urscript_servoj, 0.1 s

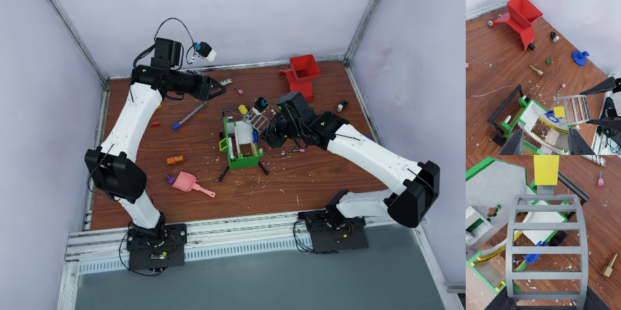R joints 39 69 62 -41 1 -8, 261 -94 207, 52 39 -76, 69 -71 11, 53. L joints -21 98 103 -54 42 6, 357 52 312, 23 -80 -55, -75 -51 42, 36. Camera -199 45 936, 46 -2 -89, -9 -100 -2
servoj([0.6853, 1.2023, 1.0787, -0.7225, 0.0214, -0.1375]) # right
rq_move(101) # right
servoj([-0.3638, 1.7087, 1.7986, -0.9392, 0.7245, 0.1104]) # left
rq_move(149) # left

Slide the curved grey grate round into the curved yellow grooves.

servoj([0.7413, 1.2511, 1.1458, -0.6183, 0.1424, -0.0430]) # right
rq_move(220) # right
servoj([-0.3847, 1.7324, 1.7785, -0.8770, 0.7477, 0.0950]) # left
rq_move(152) # left
